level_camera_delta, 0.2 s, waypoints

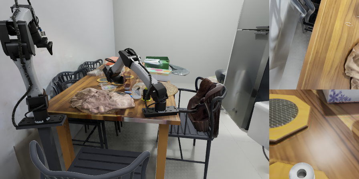R -99 426 1282, 52 35 78, 84 -4 -54, 43. L -548 137 927, -5 89 46, 99 -2 15, 93. Camera 451, 0 37 93, 100 0 0

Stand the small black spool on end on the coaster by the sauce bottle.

R495462493498499501501 L500500500
